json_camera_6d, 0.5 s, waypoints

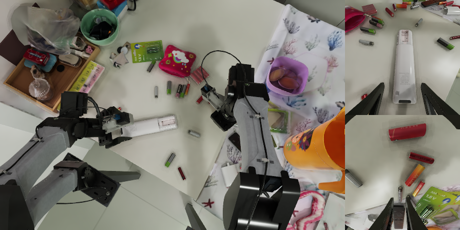R 170 16 740, 0 26 97, 76 -63 17, 25. L -153 43 739, 71 4 70, 20 95 -26, 73. Camera 758, 0 -26 -97
{"right": {"position": [0.170, 0.016, 0.740], "rotation": [-0.652, -0.733, 0.195, 0.758, -0.629, 0.174], "gripper": 0.025}, "left": {"position": [-0.153, 0.043, 0.739], "rotation": [0.677, -0.322, -0.661, 0.198, 0.946, -0.259], "gripper": 0.073}}

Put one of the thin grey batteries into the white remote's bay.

{"right": {"position": [0.173, 0.026, 0.766], "rotation": [-0.645, -0.735, 0.207, 0.764, -0.619, 0.183], "gripper": 0.024}, "left": {"position": [-0.154, 0.055, 0.758], "rotation": [0.678, -0.331, -0.656, 0.196, 0.942, -0.272], "gripper": 0.072}}
